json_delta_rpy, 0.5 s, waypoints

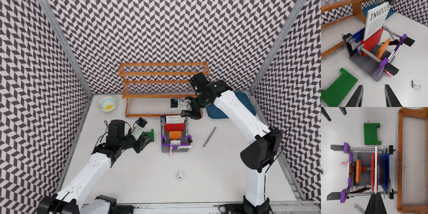R 375 -33 226, 13 49 -86, 99 1 16, 2. L 291 132 172, 47 -72 -50, -79 -60 13, 33. Camera -104 64 875, 64 1 -77, -1 -100 -2

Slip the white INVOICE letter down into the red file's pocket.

{"right": {"position": {"x": 2.9, "y": 0.7, "z": -7.3}, "rotation": {"roll": 0.0, "pitch": 1.1, "yaw": 0.0}, "grip": 0.00}, "left": {"rotation": {"roll": 0.0, "pitch": -0.1, "yaw": 0.0}}}
